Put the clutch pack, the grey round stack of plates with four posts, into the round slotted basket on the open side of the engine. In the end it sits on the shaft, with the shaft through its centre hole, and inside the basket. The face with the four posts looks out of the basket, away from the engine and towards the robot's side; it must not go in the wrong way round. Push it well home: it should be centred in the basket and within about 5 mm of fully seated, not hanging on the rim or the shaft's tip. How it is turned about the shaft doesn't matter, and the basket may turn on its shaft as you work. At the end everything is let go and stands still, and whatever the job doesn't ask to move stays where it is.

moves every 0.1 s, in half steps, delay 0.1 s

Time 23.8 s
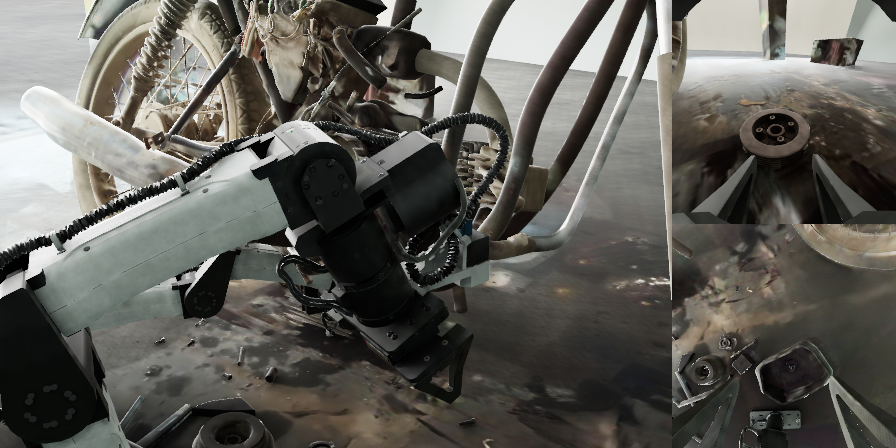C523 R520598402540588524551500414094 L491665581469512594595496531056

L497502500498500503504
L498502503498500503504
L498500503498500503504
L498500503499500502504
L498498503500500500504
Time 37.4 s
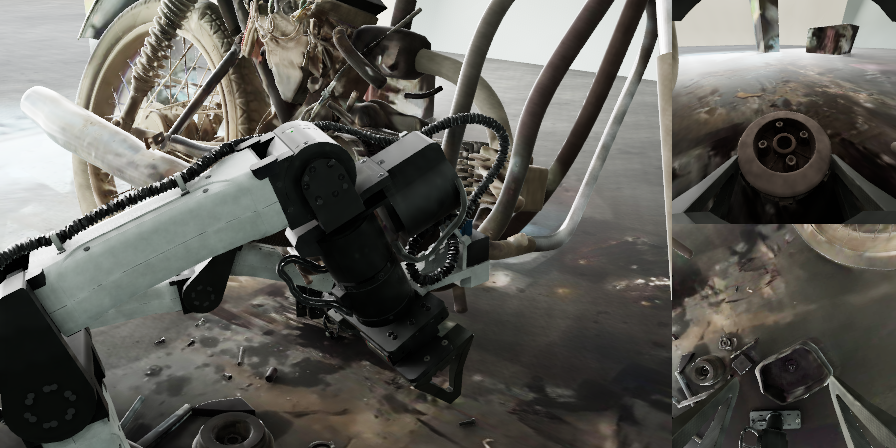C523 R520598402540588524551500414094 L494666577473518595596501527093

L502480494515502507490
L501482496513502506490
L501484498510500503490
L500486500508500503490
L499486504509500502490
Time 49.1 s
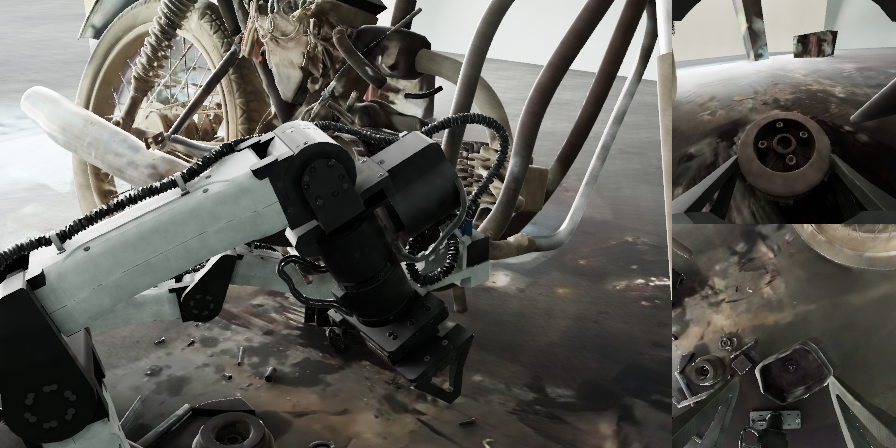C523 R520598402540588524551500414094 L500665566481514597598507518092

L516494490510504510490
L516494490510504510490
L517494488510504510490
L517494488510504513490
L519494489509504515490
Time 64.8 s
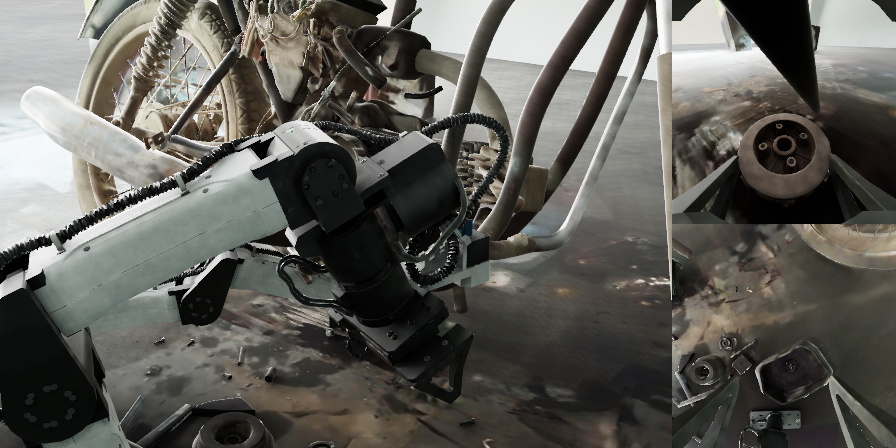C523 R520598402540588524551500414094 L514667565493519598600500507093

L498508496489504507500
L501508496491504505500
L500506497492504507500
L501506496493504505500
L500506497496502505500
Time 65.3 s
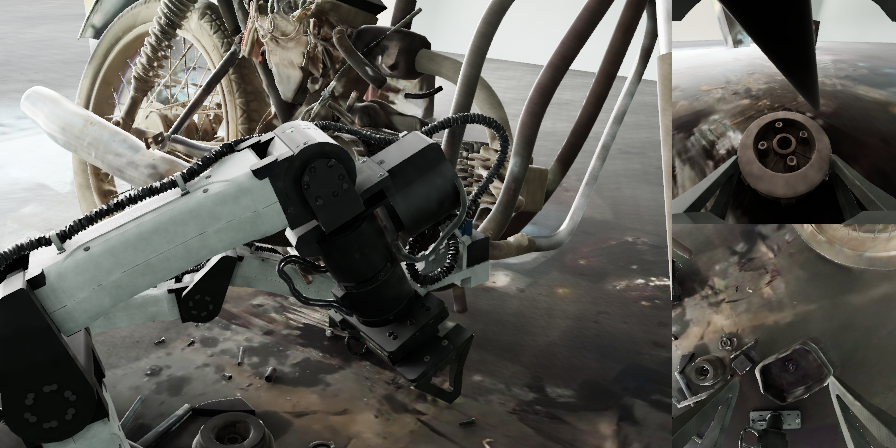C523 R520598402540588524551500414094 L514667564494522597600501506093

L500504497496502505500
L500504497496502505495
L500504497496502505495
L500504497496502505495
L500504497496502505507
L500504497496502505500
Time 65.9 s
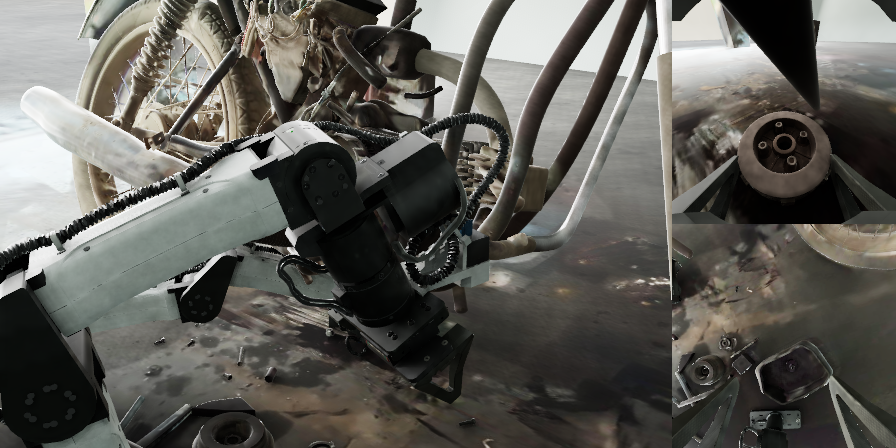C523 R520598402540588524551500414094 L514667564494522597600501506093

L500504497496502505500
L500504497496502505500
L500504497
L500504497
hold
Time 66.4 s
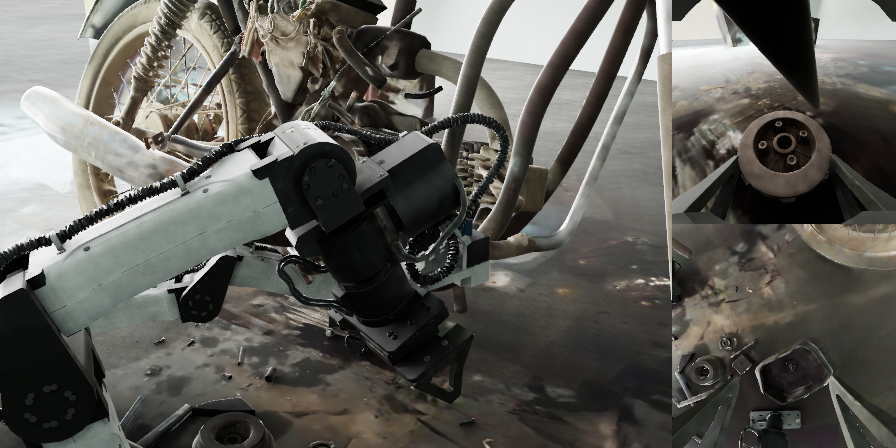C523 R520598402540588524551500414094 L514667564494523597600502506093

hold
hold
L500502500500500503490
hold
hold
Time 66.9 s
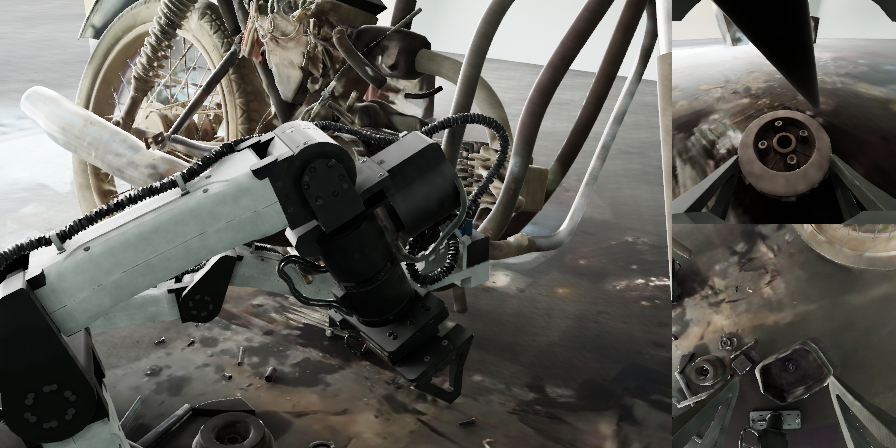C523 R520598402540588524551500414094 L514667564494524597600502506092

hold
hold
L499496494506500502490
L500492490512498502490
L506492487513500503490
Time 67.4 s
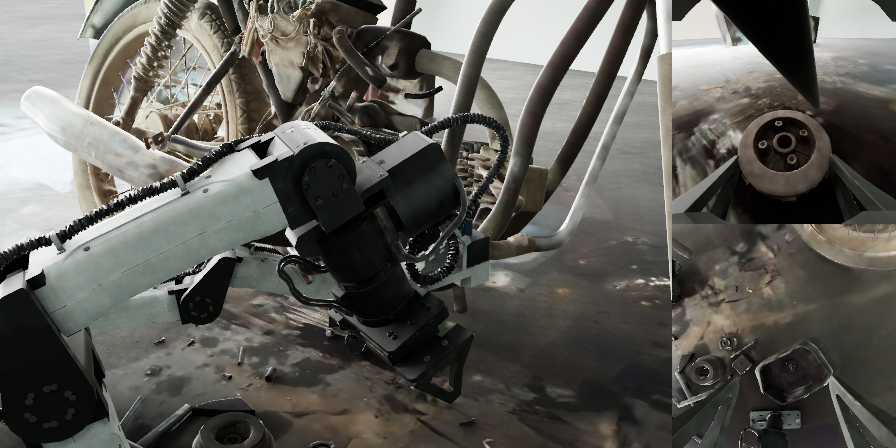C523 R520598402540588524551500414094 L514667564494524597600502506092

L510492487514500501490
L515490484517502501490
L522488482518502499490
L518488481518500499490
L516486480518500499490
L520484478520500498490
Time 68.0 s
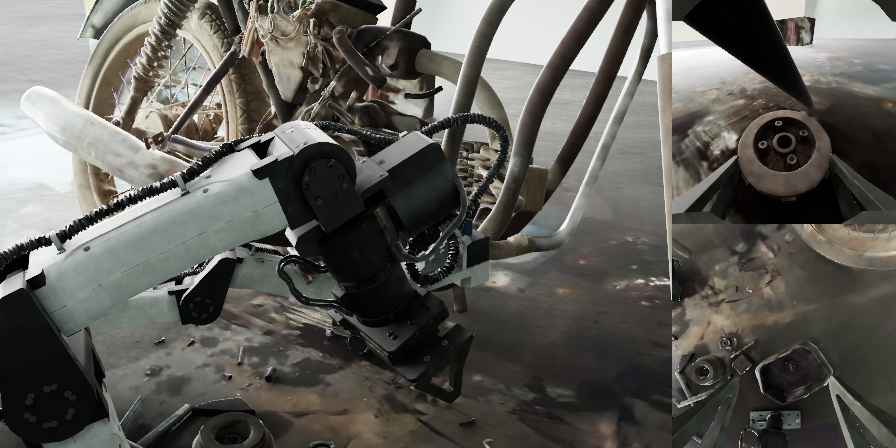C523 R520598402540588524551500414094 L516667564496523597600503503092

L517484478520500498490
L519484477520500498490
L520482475522500497490
L516482477521498496490
L514482476521498496490
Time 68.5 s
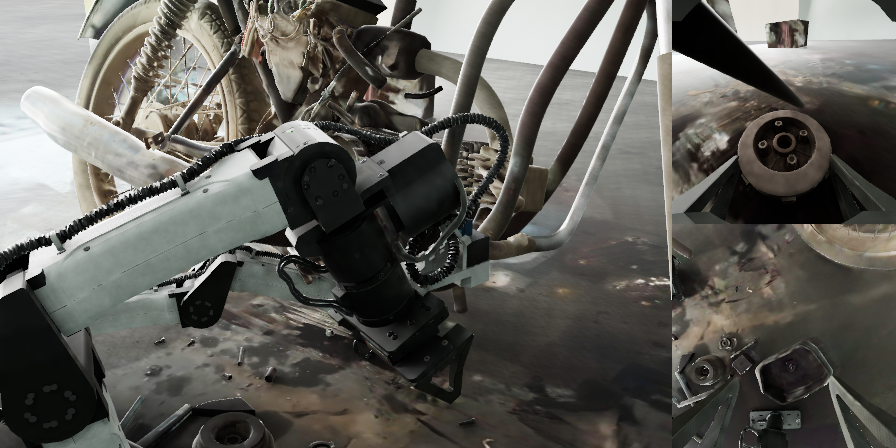C523 R520598402540588524551500414094 L520667563500521598600503499092

L514480476518498499490
L517482472516500500490
L518482471516500500490
L521482468515502497490
L522484466514502496490
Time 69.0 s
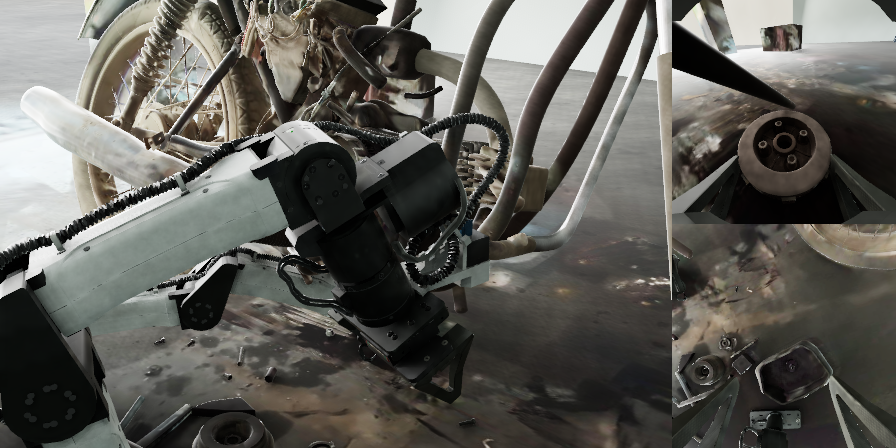C523 R520598402540588524551500414094 L523666562503520598600506495092

L520486465514504496490
L520486465512504494490
L515486468511502496490
L512484469509502502490
L512486466509502502490
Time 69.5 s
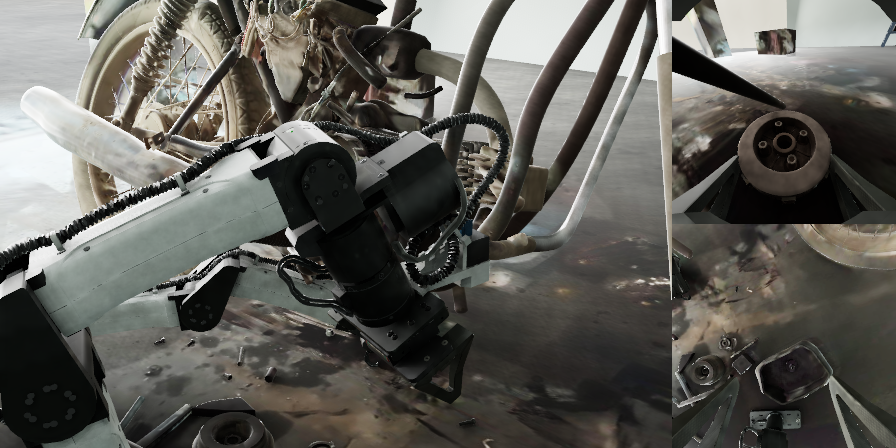C523 R520598402540588524551500414094 L527666560507518598600505492092

L513486464508502499490
L518486461508504499490
L521488461508504496490
L517488462508502496490
L511488467508500493490
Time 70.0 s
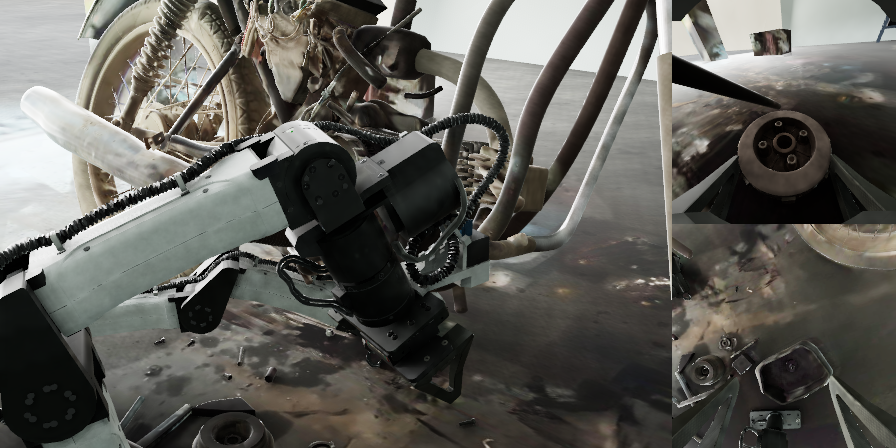C523 R520598402540588524551500414094 L529665558510518598599508488092

L504488475508496493490
L502488476508496493490
L502488476508496493490
L500490477509496495490
L499490479508496493490
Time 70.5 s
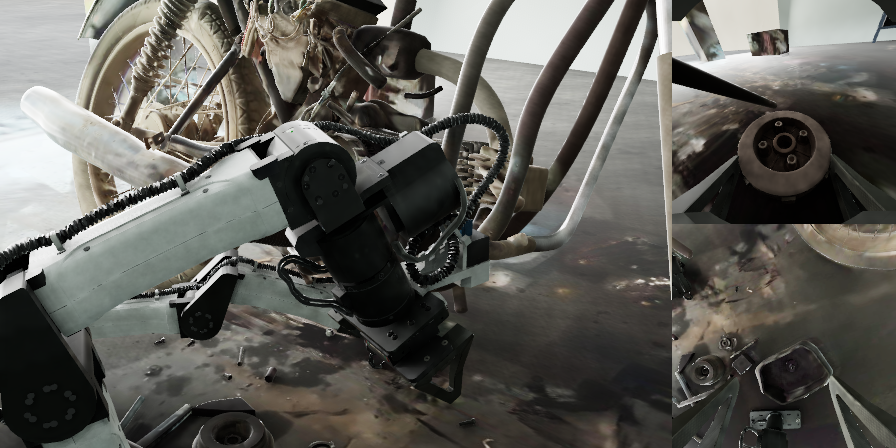C523 R520598402540588524551500414094 L530665557511518598599508487092

L497490482508494496490
L495490491505496497490
L493490499504494498490
L493492509502494497490
L493492512
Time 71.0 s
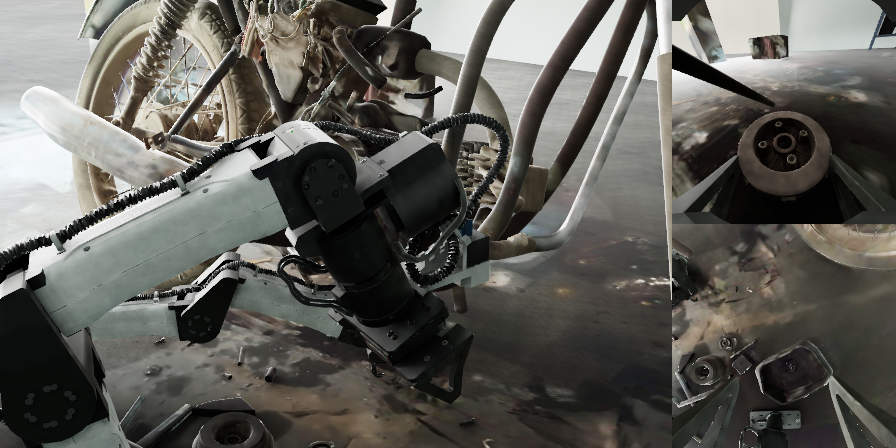C523 R520598402540588524551500414094 L531665553511515598599506488092

L493492512
L494492511
L494492511
L494492511
L495494509
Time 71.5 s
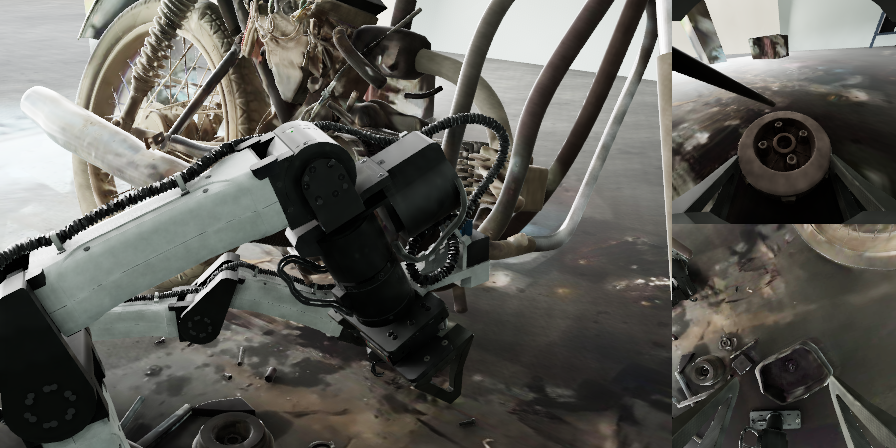C523 R520598402540588524551500414094 L530665553511515598599507488092

L495494509
L498494506
L499494504
L499494502
L499494502
L499494502
L499494502
L499496502
L499496502
L506496492501504498490
L512496484500506500490
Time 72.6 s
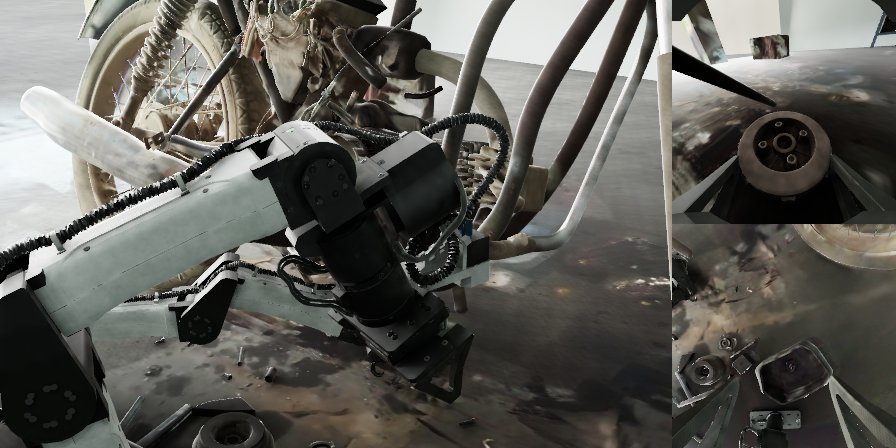C523 R520598402540588524551500414094 L530665553510514599599506489092

L522494472497514500490
L533492465495520503490
L539494454495524503490
L547492441495528506490
L551494426494532508490
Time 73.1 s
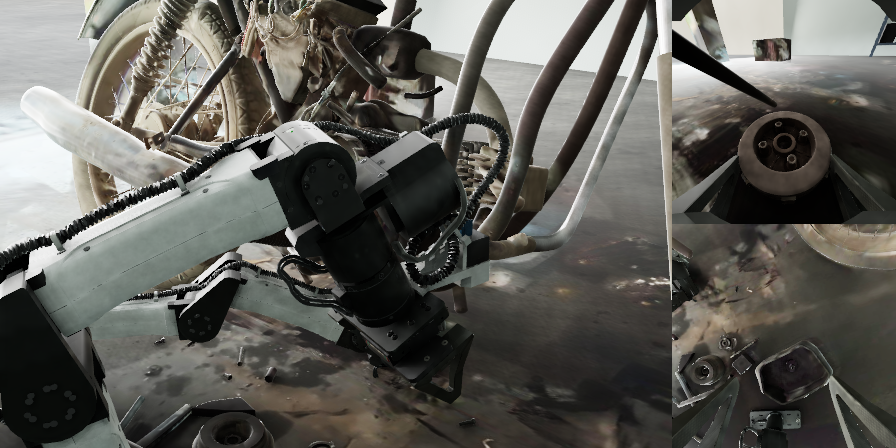C523 R520598402540588524551500414094 L530665553511512599599501489092

L556492414493536509490
L554494407493536509490
L550494405490536510490
L542494403490534510490
L534496402490532510490
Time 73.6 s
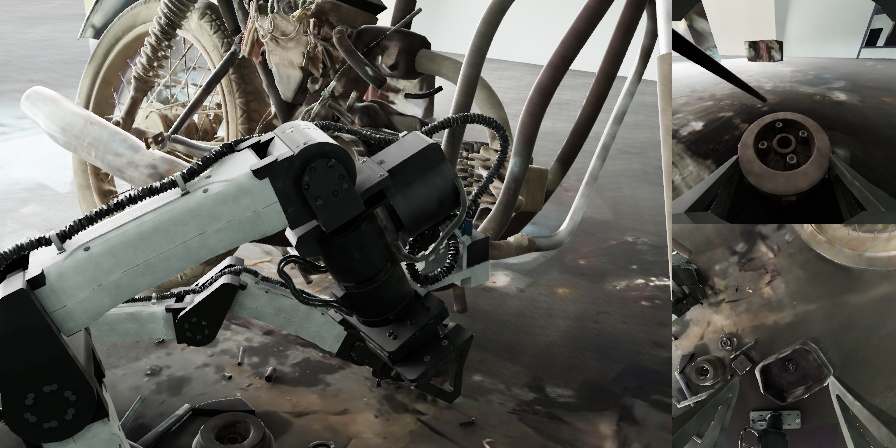C523 R520598402540588524551500414094 L534665543518511598598500482092

L522494405490528510490
L512494405490526510490
L496494405488524511490
L485492406487522510490
L471490408487520510490
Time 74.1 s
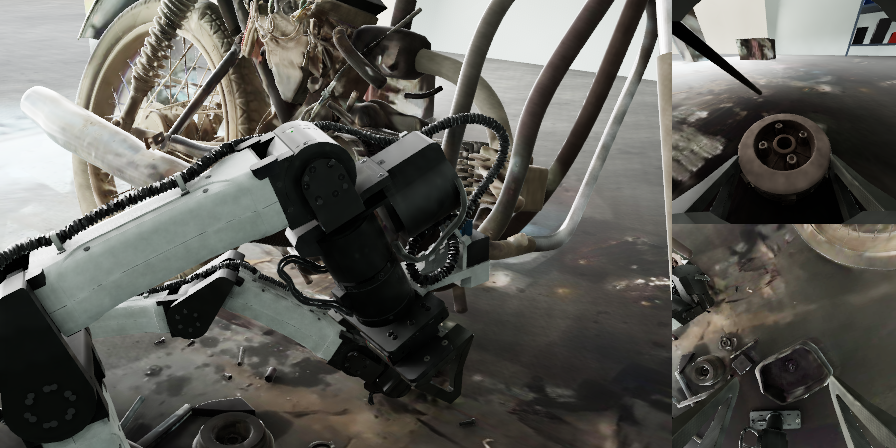C523 R520598402540588524551500414094 L532666530524514596597501476092

L460488412487516507490
L448486418487516507490
L439482423487514507490
L429478428487512507490
L426476433485512506490
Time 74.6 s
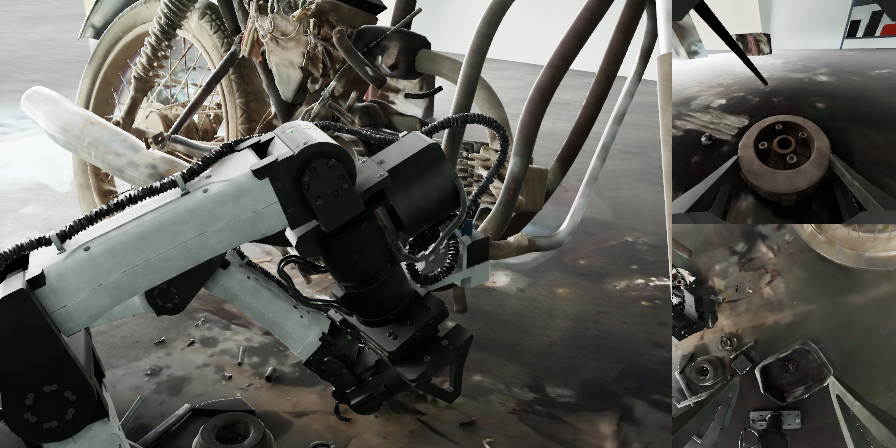C523 R520598402540588524551500414094 L521666518528518594596503471091

L447476450488510503490
L444470455488510503490
L438468459486508502490
L445466464486508502490
L440462460484508500490
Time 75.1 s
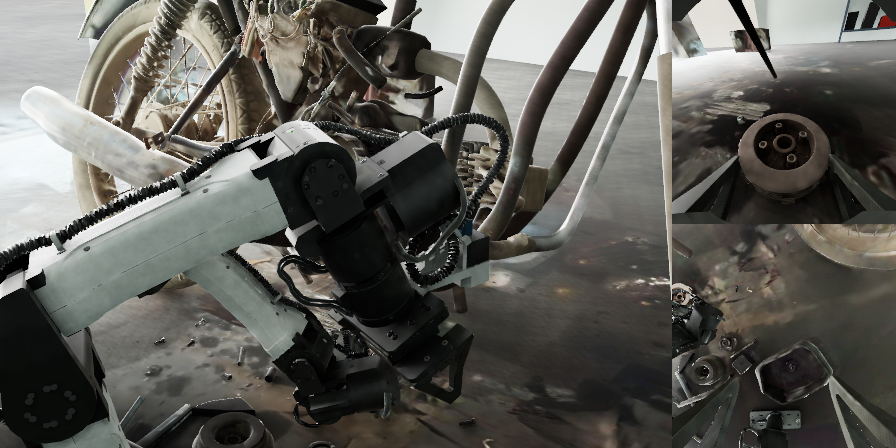C523 R520598402540588524551500414094 L508666511530521593595507468091

L433458462483508499490
L444458468484506498490
L440452470483506496490
L433448472481504492490
L442448477481504492490
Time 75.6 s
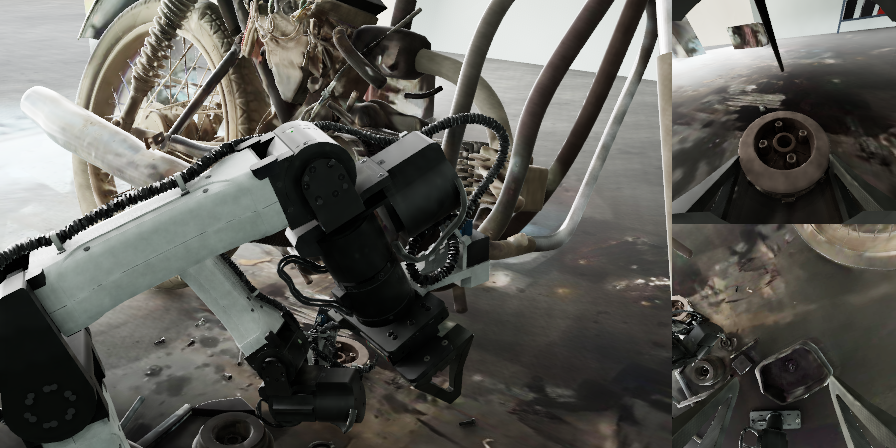C523 R520598402540588524551500414094 L494665507531527591593511465091

L438442479481502492490
L434440483479500488490
L443440488482500488490
L436438490482500488490
L433438490482500488490
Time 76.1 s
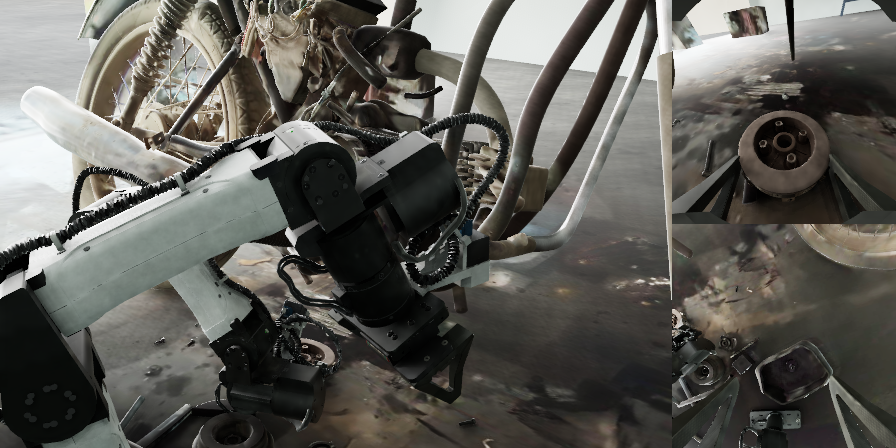C523 R520598402540588524551500414094 L483664505531535589592511464090

L445440492486500486490
L441438494486500486490
L434442496483500486490
L441448497484500488490
L437450499484500488490
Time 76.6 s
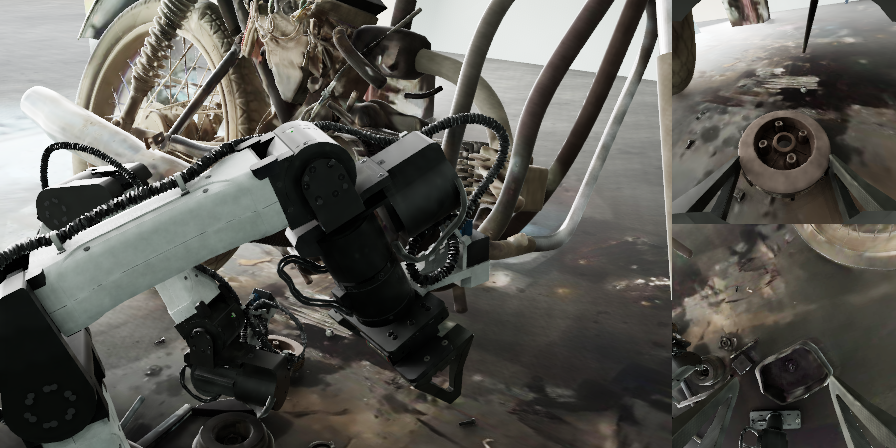C523 R520598402540588524551500414094 L469661506530541586592511462090

L433454498482500488490
L442460500486500489490
L436462500483500489490
L432466502482500491490
L440470501483500492490
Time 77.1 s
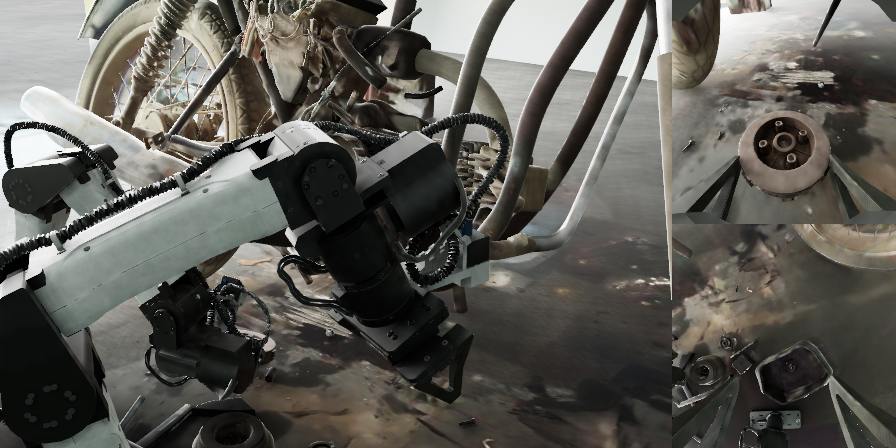C523 R520598402540588524551500414094 L457658507530547583592508461090

L436470500482500493490
L430474501481500495490
L414480506478500498490
L411482509477500500490
L438486504483500499490
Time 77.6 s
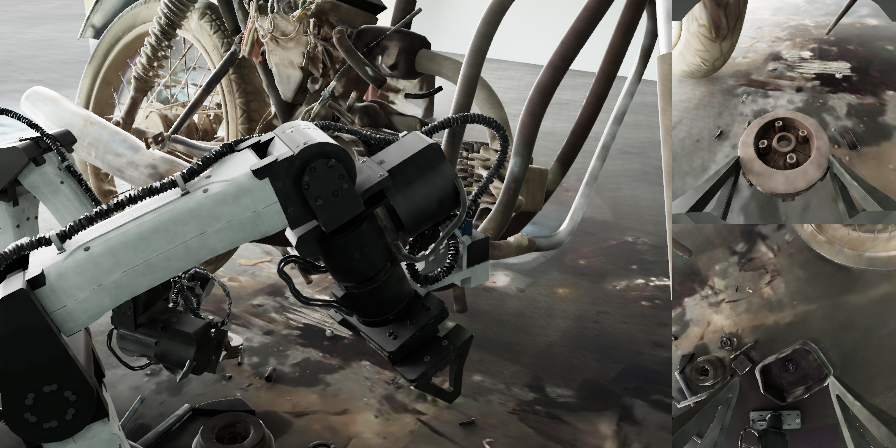C523 R520598402540588524551500414094 L443656509530557577592505460090

L445490502484500500490
L450492499484500500490
L449492500486500499490
L452490503487500500490
L458492502488498498490
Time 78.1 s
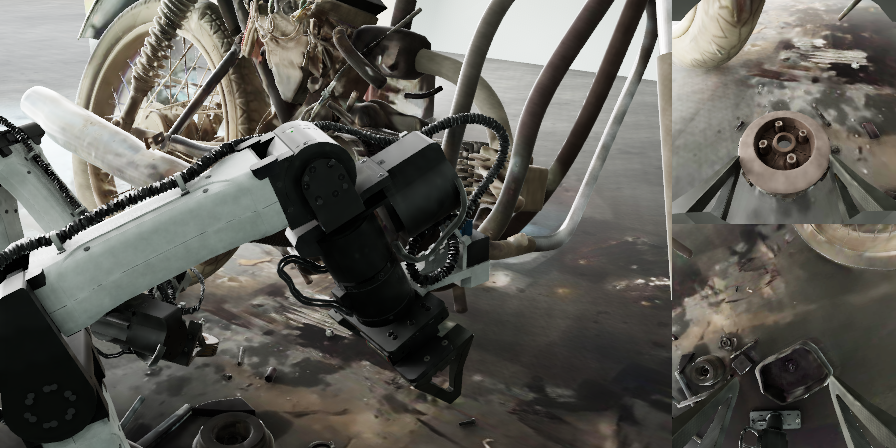C523 R520598402540588524551500414094 L436656510530562573591505459090

L462492500490498500490
L464492500490498500490
L472492500491498498490
L472494500491498498490
L470494502491500498490
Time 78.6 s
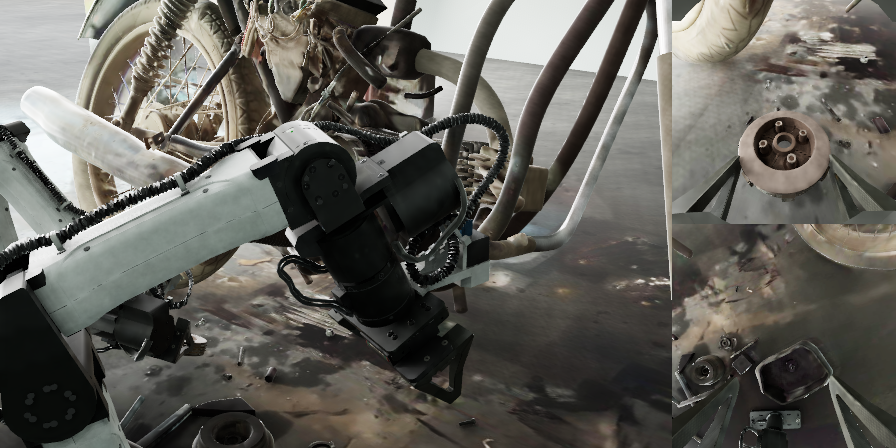C523 R520598402540588524551500414094 L431656510529564571591505459090

L469494501491500498490
L473494502491500498490
L480494499493500499490
L486494499
L486494499
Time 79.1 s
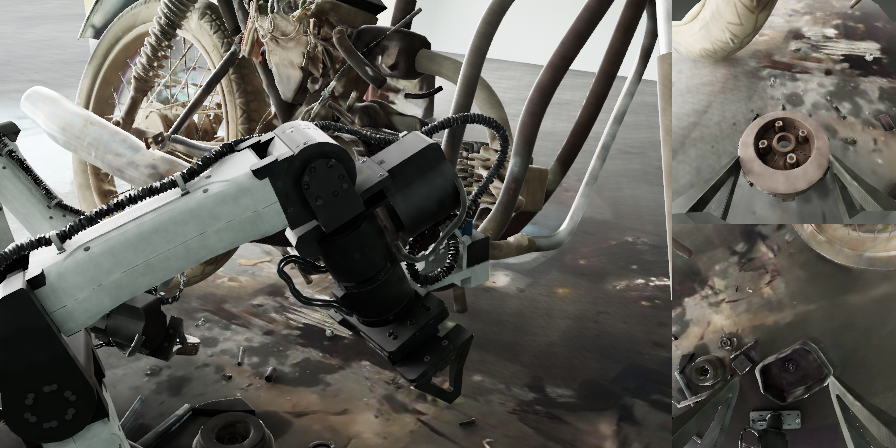C523 R520598402540588524551500414094 L429656511529566569591504459090

L488494498
L488494498
L490494500
L493498499
L496500499
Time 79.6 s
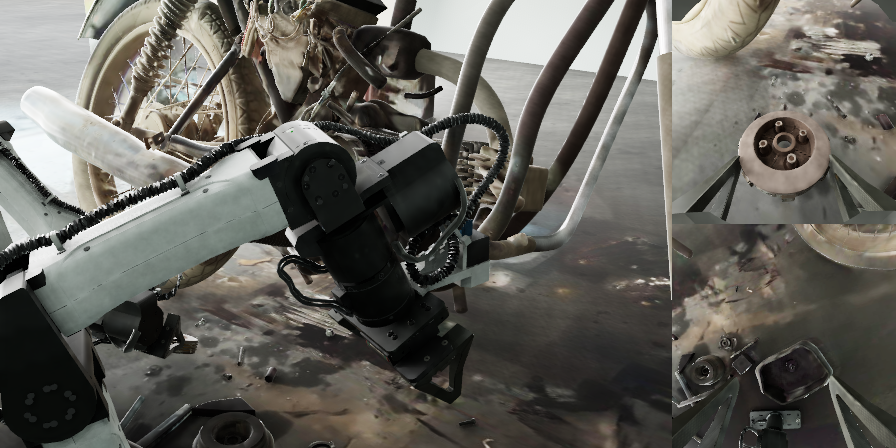C523 R520598402540588524551500414094 L428655511529567568591503459090

hold
hold
hold
hold
L501510498
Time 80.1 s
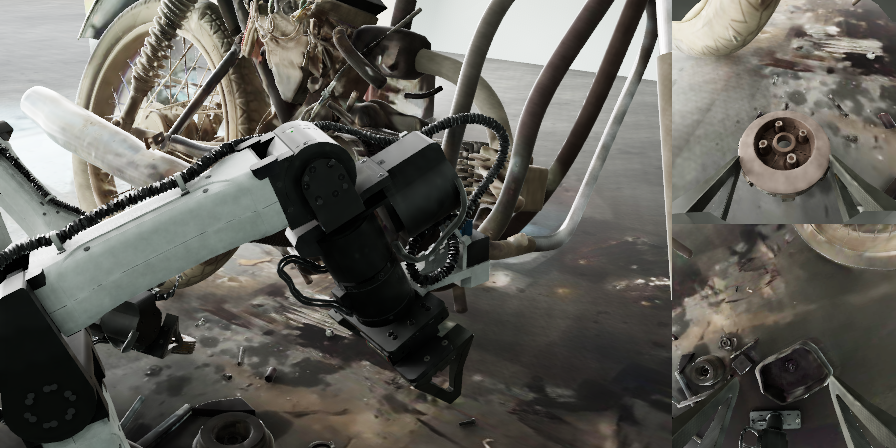C523 R520598402540588524551500414094 L427655510529567568591503459090

L500522500
L501526496
L505526491
L508524483
L507526482
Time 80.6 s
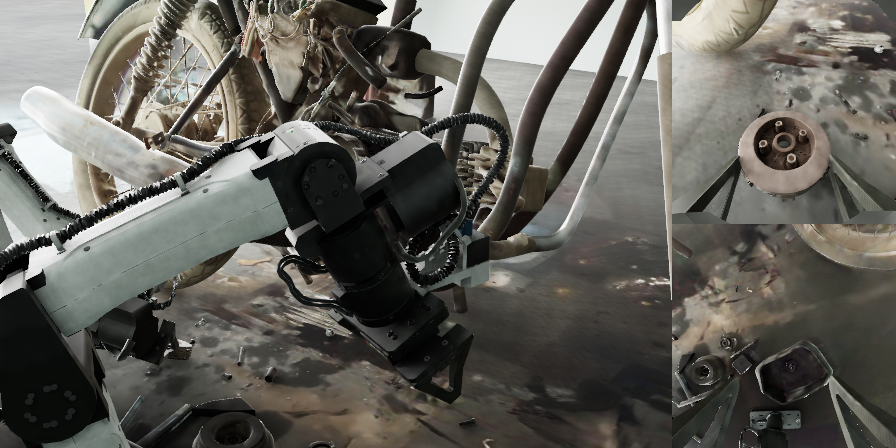C523 R520598402540588524551500414094 L426659510528567569591504459090

L505528484
L502534481
L504532483494498498490
L504536483491496498504
L504538483491496498500
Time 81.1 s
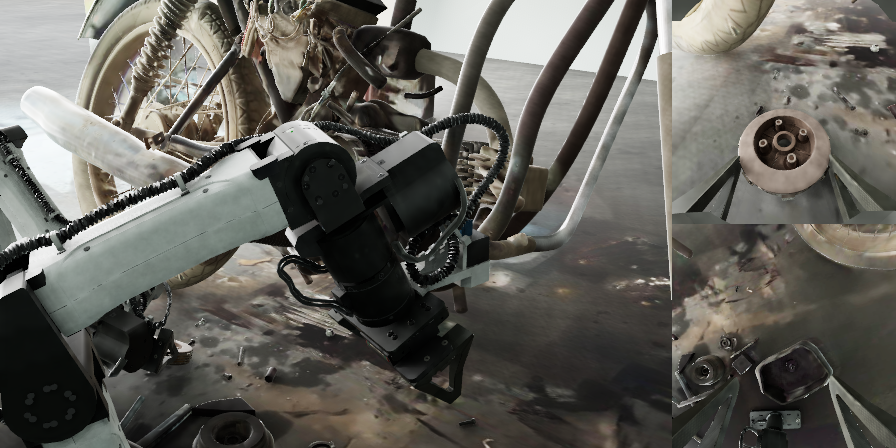C523 R520598402540588524551500414094 L426660509530564571591504458090

L502536484490498500500
L500536484492498501500
L498536486492498501500
L498536486493498502507
L499534489492498504500
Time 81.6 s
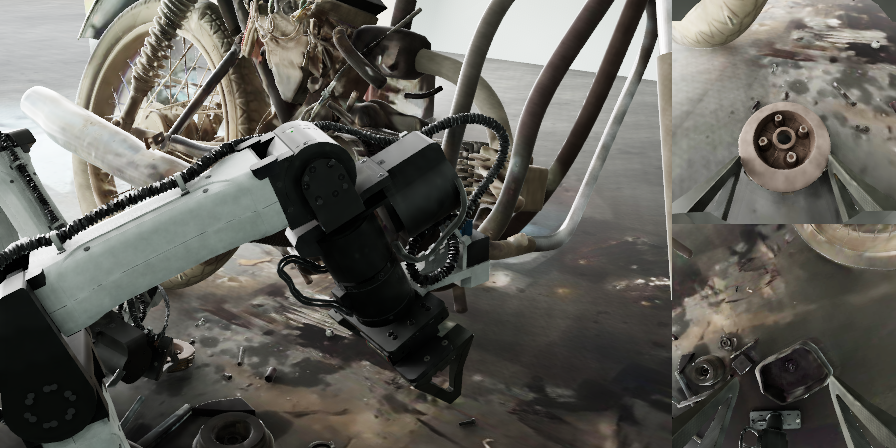C523 R520598402540588524551500414094 L426663508530564571591503458089

L500530490492498504514
L496526492492498504507
L495526493493498505505
L494524495495498506500
L491524495495498506500
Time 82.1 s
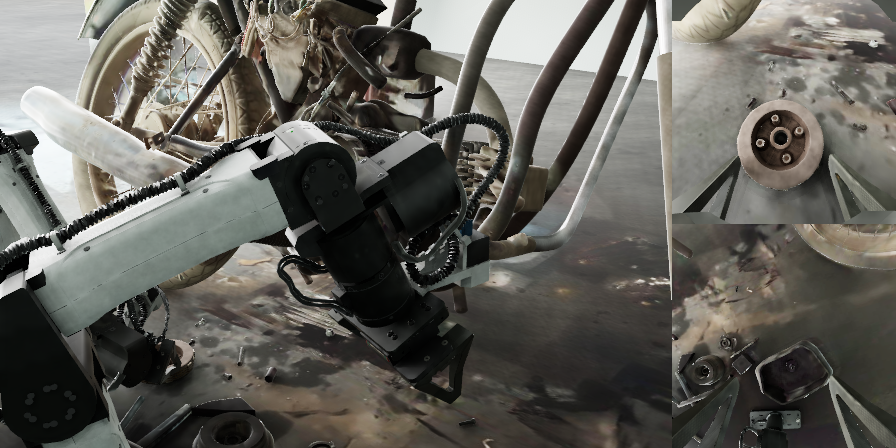C523 R520598402540588524551500414094 L427664507532564570591500459093

L491524495494498508500
L492520494495498506500
L495516493493498505500
L497512495493498505500
L497508495495500503500
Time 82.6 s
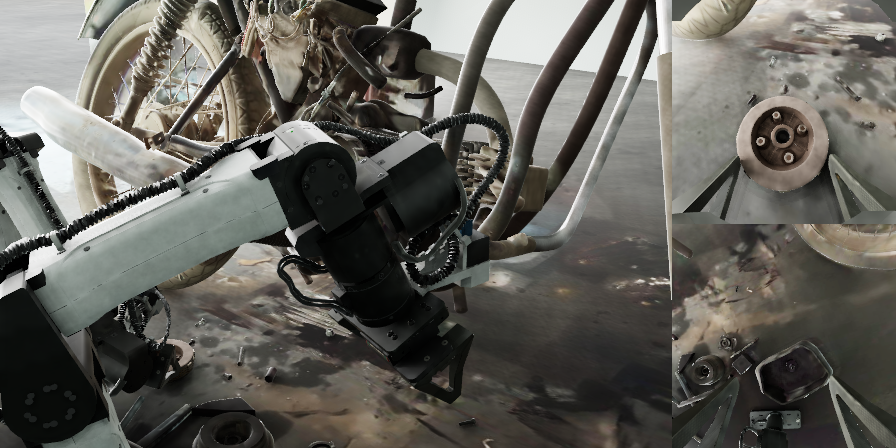C523 R520598402540588524551500414094 L426666507530565570591502459093

L497506498
hold
hold
hold
hold
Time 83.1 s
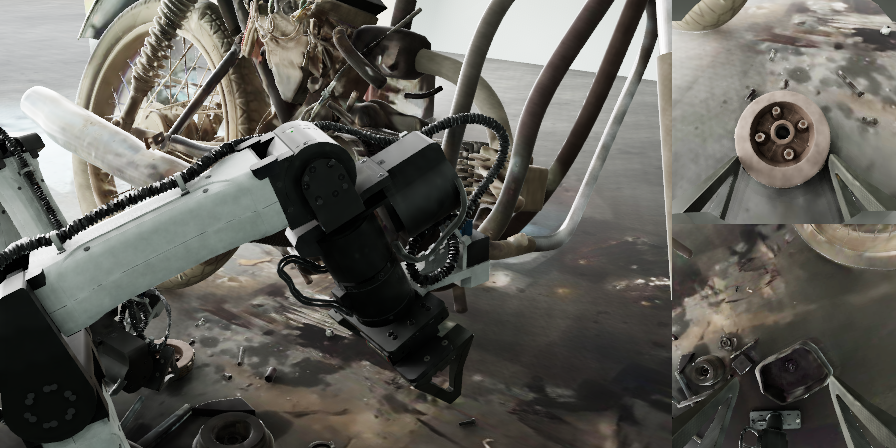C523 R520598402540588524551500414094 L426667506529567568591502459093

hold
L500486500499504502500
L498476499495508503500
L500464500488516506500
L499456502484522510500
L497462510482530519489
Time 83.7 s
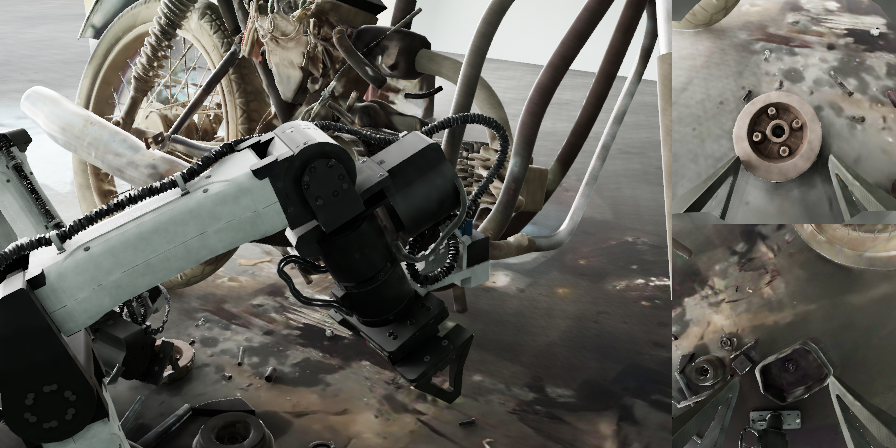C523 R520598402540588524551500414094 L427663505534571562589496455093

L494472511483536525489
L497484513482542526479
L498492512479546527484
L501500508477548525476
L509504502475550521484
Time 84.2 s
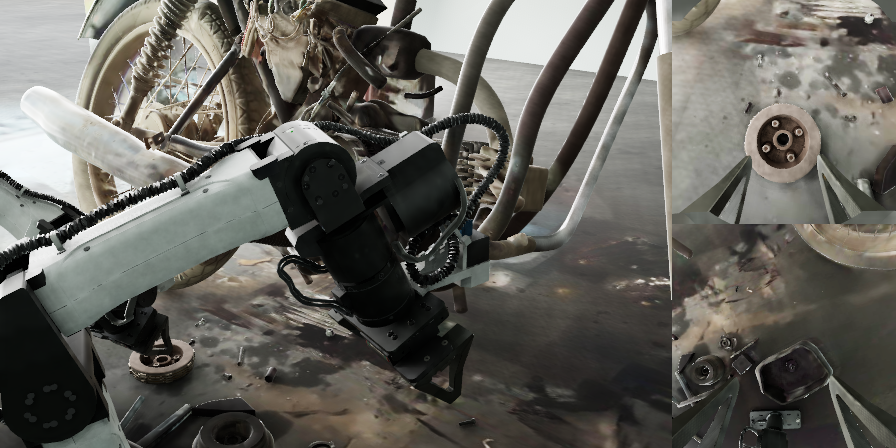C523 R520598402540588524551500414094 L425659511532583546582499443061

L513504490480544515492
L520502488478542508488
L527498488478542503488
L529492492481532498493
L533488491481534495495
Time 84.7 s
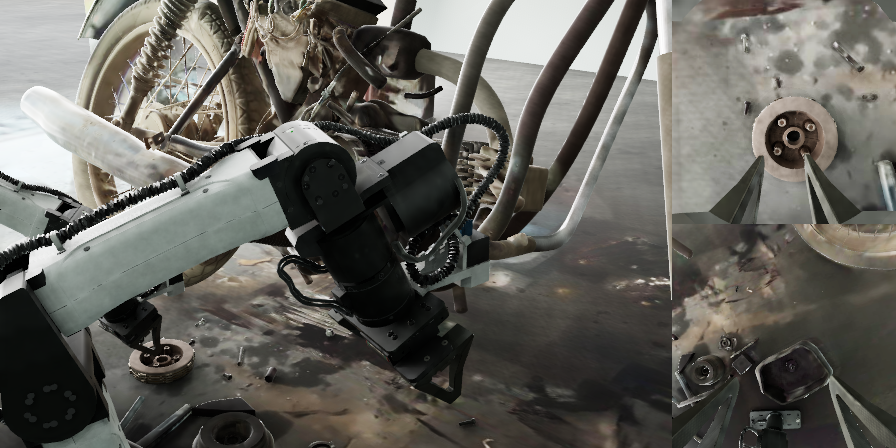C523 R520598402540588524551500414094 L423662513526592529572502431042

L534488489480536497495
L536484493481530495500
L541478494485526490500
L543472491491522485500
L542472492494516485500
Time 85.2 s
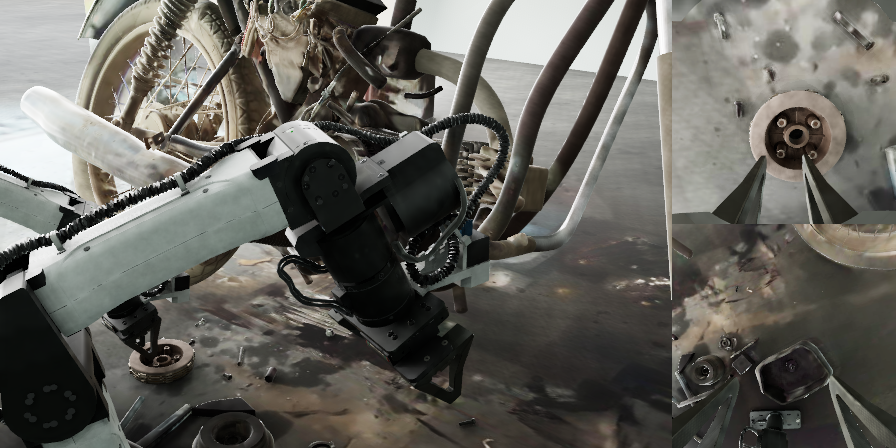C523 R520598402540588524551500414094 L423664512524596516562498422038

L539472496497510485500
L538472500497506485500
L537472501498504483500
L532476502498504486500
L521486499500502490500
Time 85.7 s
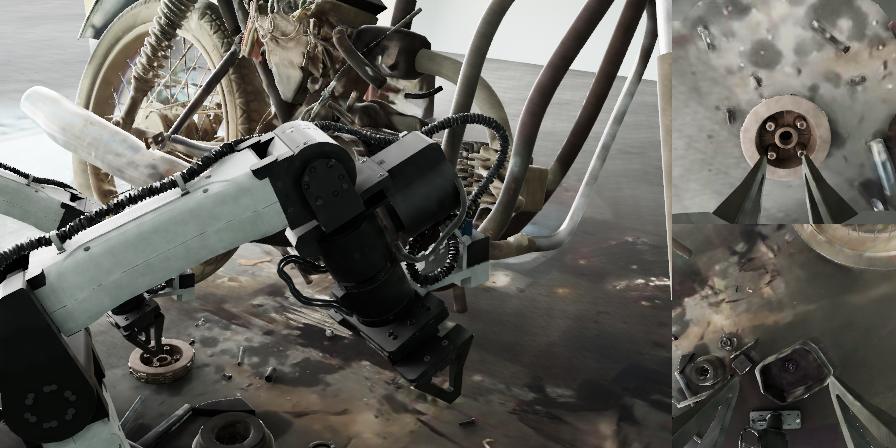C523 R520598402540588524551500414094 L426662512528595513559494419038

L511492499
L506496499
hold
hold
hold
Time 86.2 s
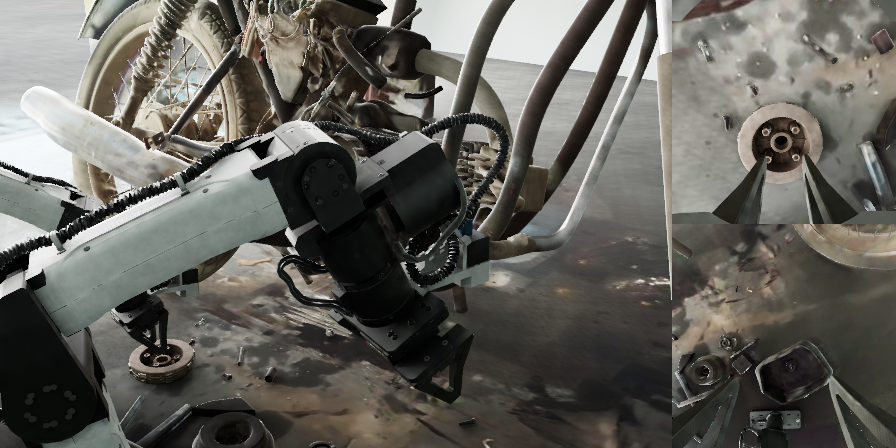C523 R520598402540588524551500414094 L427661512530594513558493419038

L502502504498498509500
L503504505496498517500
L501510506496498525500
L492518504495498532500
L480520499495496532500
L477520500496496530500
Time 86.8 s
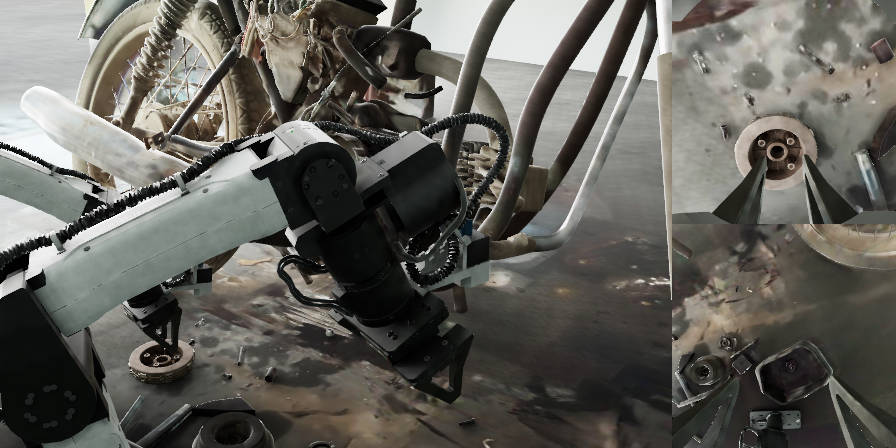C523 R520598402540588524551500414094 L432661513523597511559496419038

L473516499497498523500
L470514499498496519500
L470512499500496516500
L474510497499498514500
L474510500500496513500
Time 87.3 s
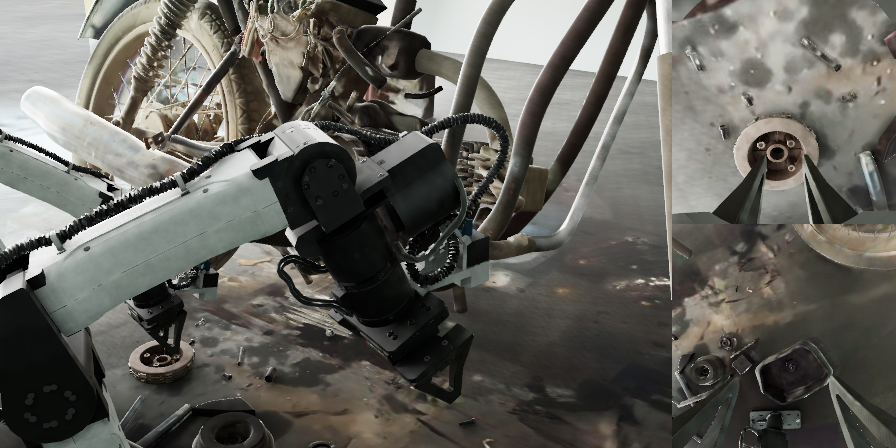C523 R520598402540588524551500414094 L432662513519598510559497419038

L474510500500496513500
L477510500500498513500
L482508501501498508500
L488506503502498507500
L495502503
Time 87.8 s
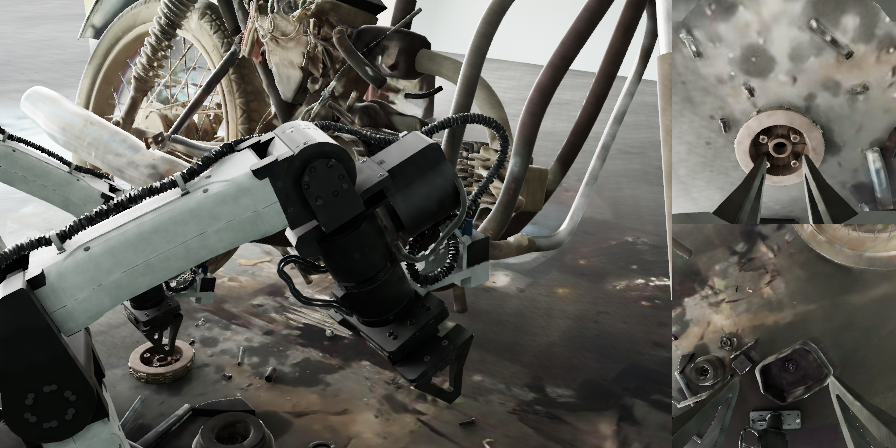C523 R520598402540588524551500414094 L429663512513599509560499420038

L496502502
hold
hold
hold
hold
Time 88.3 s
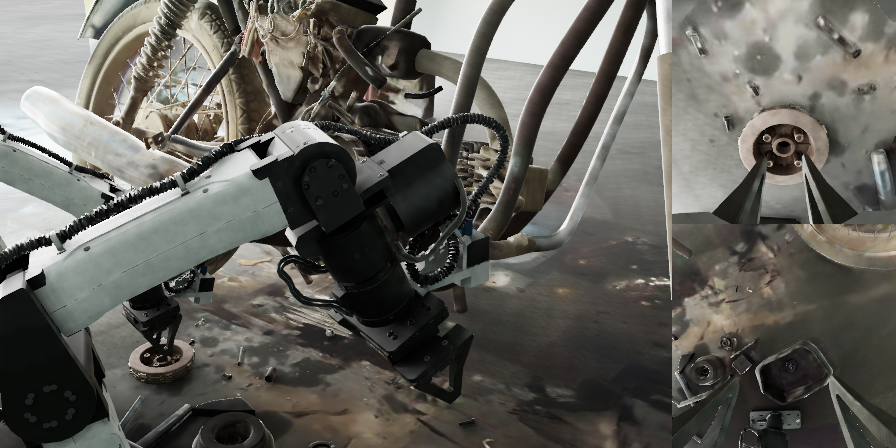C523 R520598402540588524551500414094 L428663513512599511560501420038

L500508500
L499514502498500503500
L500522503496500505500
L502526501493500505500
L504524501495500503500
L507522501493502502500
